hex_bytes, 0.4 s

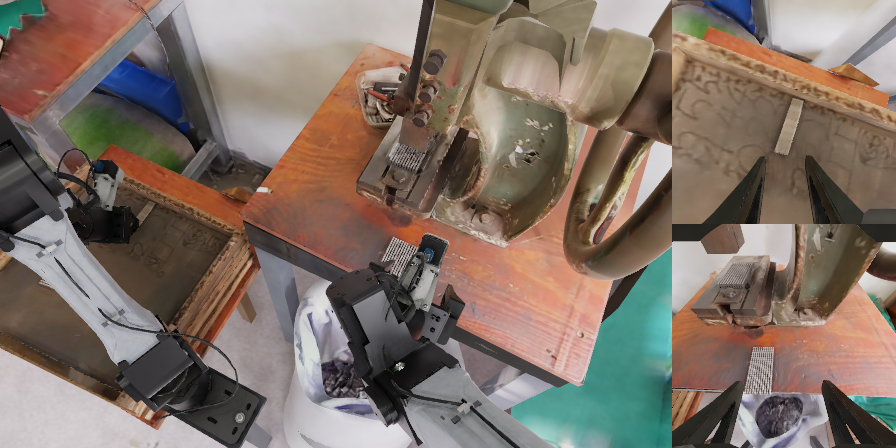R 117 632 261, 37 52 77, 90 1 -44, 83. L -414 821 458, 11 86 50, 99 -6 -12, 42. Camera 726, 0 87 49, 100 0 0

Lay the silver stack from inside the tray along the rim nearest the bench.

78AA1573280D76680323F78E77F7B08EF82E66888F
